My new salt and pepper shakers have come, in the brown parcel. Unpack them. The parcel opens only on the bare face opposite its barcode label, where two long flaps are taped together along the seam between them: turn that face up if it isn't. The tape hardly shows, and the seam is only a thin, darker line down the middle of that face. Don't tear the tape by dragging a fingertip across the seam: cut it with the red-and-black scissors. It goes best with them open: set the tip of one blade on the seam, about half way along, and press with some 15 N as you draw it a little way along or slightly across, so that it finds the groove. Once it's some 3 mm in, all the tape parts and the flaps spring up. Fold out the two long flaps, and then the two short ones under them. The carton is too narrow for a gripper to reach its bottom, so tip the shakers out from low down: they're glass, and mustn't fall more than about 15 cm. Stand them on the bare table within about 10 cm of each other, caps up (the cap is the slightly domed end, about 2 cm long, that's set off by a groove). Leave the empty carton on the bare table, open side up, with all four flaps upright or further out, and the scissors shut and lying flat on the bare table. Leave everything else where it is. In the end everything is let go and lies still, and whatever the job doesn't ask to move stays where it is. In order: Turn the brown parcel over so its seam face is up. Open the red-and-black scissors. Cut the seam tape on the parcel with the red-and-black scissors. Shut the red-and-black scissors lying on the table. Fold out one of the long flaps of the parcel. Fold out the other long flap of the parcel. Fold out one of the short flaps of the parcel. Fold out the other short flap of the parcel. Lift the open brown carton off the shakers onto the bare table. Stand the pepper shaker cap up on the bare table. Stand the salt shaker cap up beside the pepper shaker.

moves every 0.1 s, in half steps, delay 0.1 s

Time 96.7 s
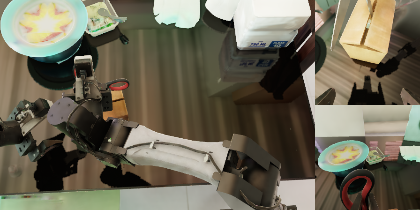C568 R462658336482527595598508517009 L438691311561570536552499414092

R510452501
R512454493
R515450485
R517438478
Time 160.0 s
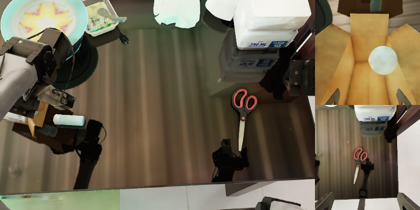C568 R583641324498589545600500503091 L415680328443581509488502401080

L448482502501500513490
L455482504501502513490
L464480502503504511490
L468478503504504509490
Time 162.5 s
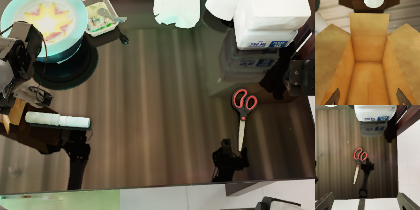C568 R583641324498589545600500503091 L402674328438578507489500401080

L492396469516496467490
L488392461523494461490
L498416462526492458490
L511436474527492456490
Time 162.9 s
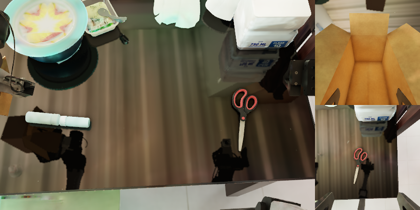C568 R583641324498589545600500503091 L396655324446583516495516401080

L539468486528494452490
L556486493531494449490
L576500496534494445490
L585508499535490441490
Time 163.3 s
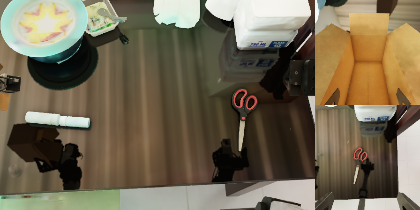C568 R583641324498589545600500503091 L399648319460588526502529404080

L593516508534490437490
L601518524537492436490
L610518537540494432490
L618514546540496430490
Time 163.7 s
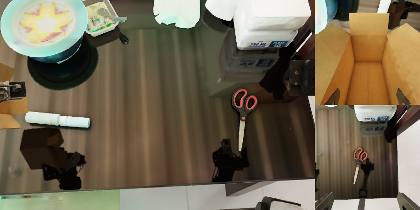C568 R583641324498589545600500503091 L408651313477592532516536408080

L622508553541498428490
L625504558541498428490
L632502562540500426490
L637500566538504423490
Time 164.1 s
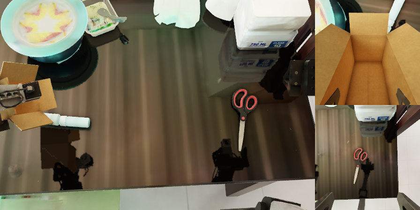C568 R583641324498589545600500503091 L421656314497591542528541413080

L609488562534504439490
L611484562532506438490
L619480563533508434490
L609480556529510440490
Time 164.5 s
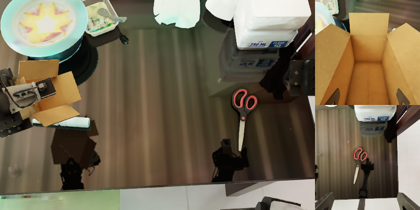C568 R583641324498589545600500503091 L431660317513587548538540417080

L616478553528514437490
L623472557531514434490
L616470553529516440490
L623468551529518435490
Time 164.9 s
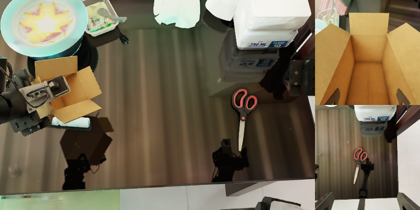C568 R583641324498589545600500503091 L442665320528581551544536418080

L628464555530520431490
L621464549528520437490
L627462544525524434490
L633462546525526432490
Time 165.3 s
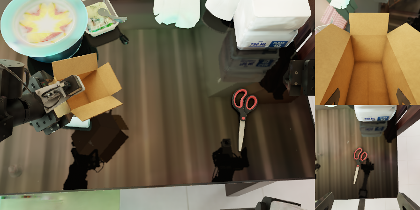C568 R583641324498589545600500503091 L452667323542573554548532418080

L625466543522528436490
L630472539520532437490
L633468535518534435490
L629462530520534437490
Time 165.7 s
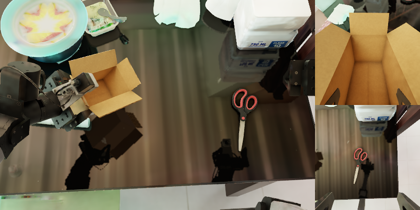C568 R583641324498589545600500503091 L464672327557563552550524416080

L629464522517536438490
L630464518518538436490
L625464514519538441490
L623472507516538442490
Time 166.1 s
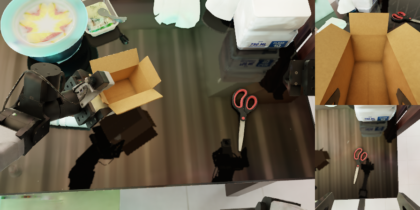C568 R583641324498589545600500503091 L477678330571553547547514413080

L622474503514540444490
L620476501513540446490
L616484495510542449490
L610486492509542453490
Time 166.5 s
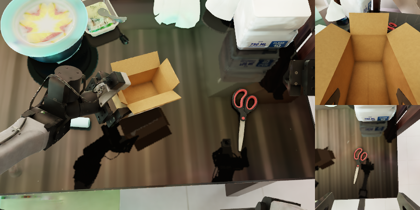C568 R583641324498589545600500503091 L490686333580545539542505409080

L611486490511542455490
L592466491514536458490
L589462494516534459490
L582462496518534459490
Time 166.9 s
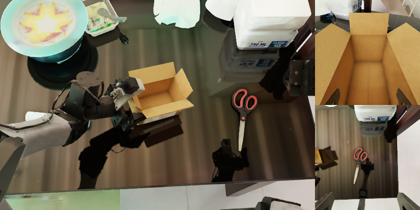C568 R583641324498589545600500503091 L498695332586541531536496407080

L580472496517534463490
L566470487516532467490
L553470480514528471490
L544478475511528474490
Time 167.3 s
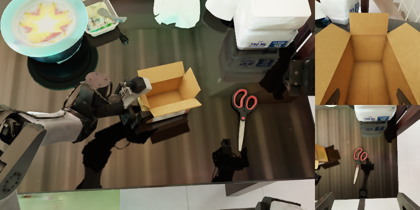C568 R583641324498589545600500503091 L504698335589536529533496406080

L542484476511526476490
L539486473508526477490
L537490473506526479490
L535494472505524481490
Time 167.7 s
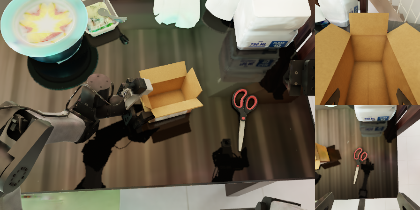C568 R583641324498589545600500503091 L505699335590533529531498405080

L533498470503524482490
L531500469502524484490
L530502469500524485490
L528506468500524485490
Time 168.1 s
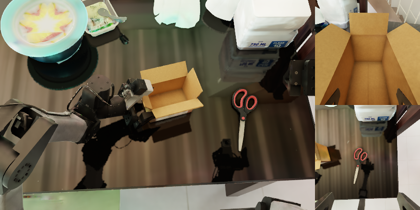C568 R583641324498589545600500503091 L506700336590531529531499405080

L528504468500524485490
L528504466497522487490
L526502466497522487490
L526502468497522489490
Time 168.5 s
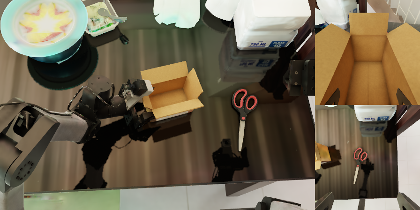C568 R583641324498589545600500503091 L506700336591530529530500405080

L526502466497522489490
L526502466497522489490
L524502467497522489490
L520500466496520491490
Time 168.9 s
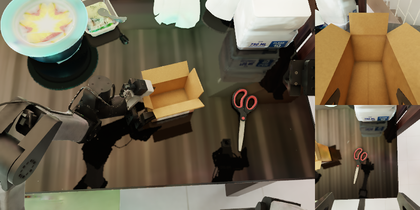C568 R583641324498589545600500503091 L507700336592528528529500404080

L516498467496518493490
L511496470495516495490
L507496477497512497490
L499496487499506498490
